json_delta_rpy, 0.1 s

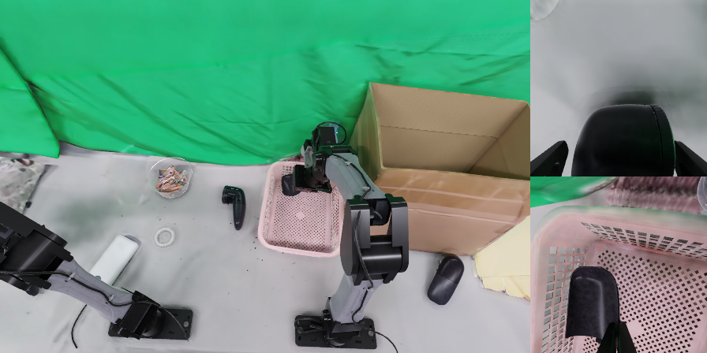R 380 -142 92, 26 27 -93, 11 -96 -25, 4. L 147 583 43, 7 7 -99, 61 -80 -1, 92. Camera -109 -40 877, 55 0 -84, 4 -100 2

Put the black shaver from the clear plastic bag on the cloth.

{"right": {"position": {"x": 0.1, "y": 0.1, "z": 2.4}, "grip": 0.00}, "left": {"position": {"x": 0.1, "y": -0.1, "z": -0.9}}}
